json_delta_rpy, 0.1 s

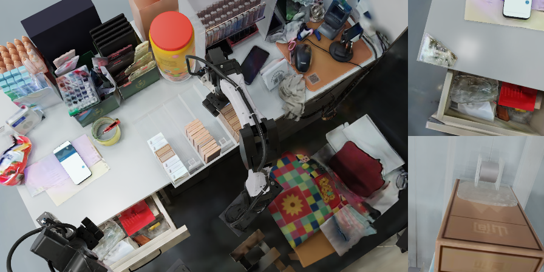R 296 -355 106, -3 -1 -100, -3 -100 1, 89. L 276 245 298, 47 -2 -88, -1 -100 1, 92. Camera 3 46 1442, 19 -20 -96, -72 -70 1

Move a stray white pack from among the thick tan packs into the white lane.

{"right": {"position": {"x": -0.1, "y": 0.3, "z": 0.4}, "rotation": {"roll": -0.1, "pitch": -0.1, "yaw": 0.2}, "grip": 0.98}}
